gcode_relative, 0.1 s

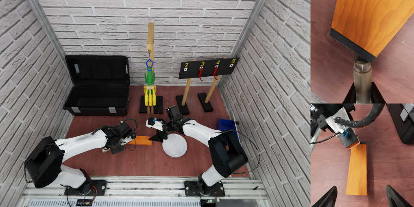R 262 -27 124, 2 81 -59, 100 -2 1, 77. L 216 179 53, 28 16 -95, -85 -41 -32, 22. Camera -140 -39 904, 62 -1 -79, 0 -100 1

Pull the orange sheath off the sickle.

T1 G91 G1 X0.0 Y0.0 Z0.0 A0.2 B-0.1 C0.2 S78.4
T2 G91 G1 X0.0 Y0.0 Z0.0 A0.0 B0.0 C0.0 S0.0
